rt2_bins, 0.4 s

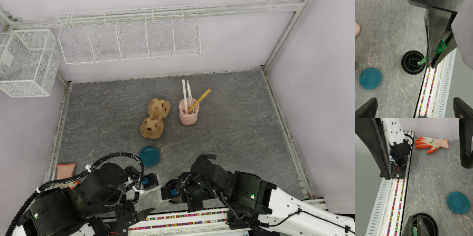R 93 14 285, -5 81 -58, 100 7 2, 6. L 105 79 315, 12 -59 -80, -96 -27 6, 90. Camera 54 -17 895, 43 -2 -90, -9 -100 -2

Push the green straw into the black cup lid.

0 128 128 120 128 128 129 241 128 128 128 128 128 128 4
